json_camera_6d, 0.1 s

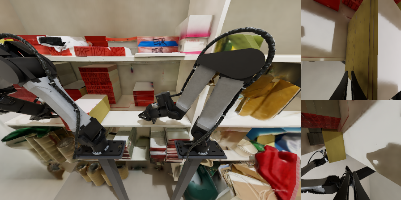R -61 97 534, -86 23 46, 41 85 34, 10. L -509 86 494, 36 42 84, 90 -40 -18, 9. Camera 413, 0 -87 -49
{"right": {"position": [-0.061, 0.097, 0.534], "rotation": [0.310, -0.479, 0.821, 0.407, 0.848, 0.341], "gripper": 0.010}, "left": {"position": [-0.509, 0.086, 0.494], "rotation": [-0.261, -0.814, 0.520, 0.897, -0.403, -0.180], "gripper": 0.009}}

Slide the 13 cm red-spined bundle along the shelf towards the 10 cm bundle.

{"right": {"position": [-0.061, 0.097, 0.534], "rotation": [0.310, -0.479, 0.821, 0.407, 0.848, 0.341], "gripper": 0.010}, "left": {"position": [-0.477, 0.086, 0.491], "rotation": [-0.283, -0.784, 0.553, 0.866, -0.457, -0.204], "gripper": 0.010}}
